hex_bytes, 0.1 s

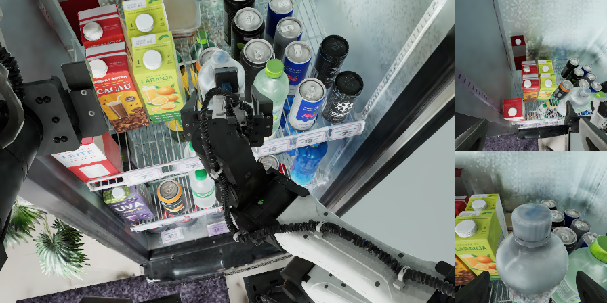R -5 607 333, -9 31 95, 99 -1 10, 90. L -187 360 216, -9 53 84, 99 -5 14, 94. Camera 1210, 0 93 36, 100 0 0

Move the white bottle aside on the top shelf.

7D57CE7FE84083C7EF0C4800800800800800800000
